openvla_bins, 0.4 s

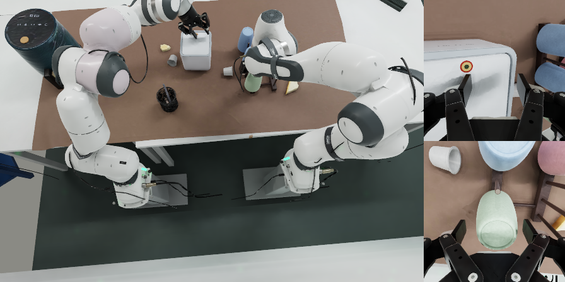R 194 -304 1120, 0 29 96, 98 -18 5, 87. L -47 -500 1146, 43 27 86, 90 -13 -41, 60. Camera 1098, -1 -29 -96

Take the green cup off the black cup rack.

128 129 133 128 128 128 254 128 129 132 128 128 128 176
